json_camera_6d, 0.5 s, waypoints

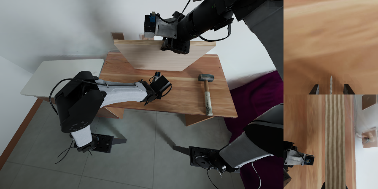R 83 -182 350, -38 -6 92, 8 -100 -3, 17. L 86 -27 625, 21 -15 97, 95 25 -17, 32. Camera 570, -7 -43 -90
{"right": {"position": [0.083, -0.182, 0.350], "rotation": [-0.922, -0.061, -0.383, 0.078, -0.996, -0.030], "gripper": 0.017}, "left": {"position": [0.086, -0.027, 0.625], "rotation": [0.216, -0.958, -0.191, 0.953, 0.249, -0.172], "gripper": 0.032}}

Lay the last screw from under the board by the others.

{"right": {"position": [0.081, -0.180, 0.350], "rotation": [-0.921, -0.055, -0.386, 0.071, -0.997, -0.029], "gripper": 0.002}, "left": {"position": [0.088, -0.025, 0.629], "rotation": [0.232, -0.955, -0.184, 0.946, 0.265, -0.185], "gripper": 0.033}}
